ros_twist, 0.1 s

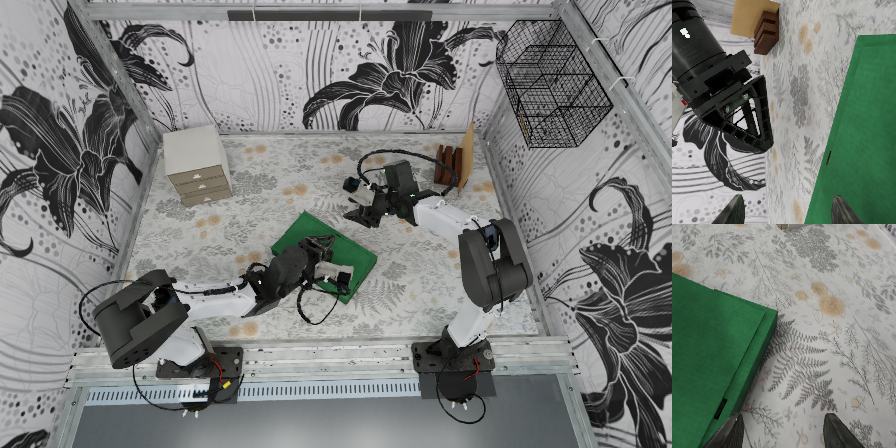R 374 -66 115, 30 74 -61, 95 -30 10, 50. L 253 -9 127, 69 -63 -36, -39 9 -92, 50. Camera -151 1 936, 50 -3 -87, -3 -100 2

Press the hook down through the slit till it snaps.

right_twist: {linear: {x: 0.000, y: 0.000, z: 0.000}, angular: {x: 0.00, y: 0.00, z: 0.00}}
right_gripper: {position: 0.050}
left_twist: {linear: {x: -0.003, y: -0.002, z: -0.006}, angular: {x: 0.00, y: 0.00, z: 0.00}}
left_gripper: {position: 0.050}
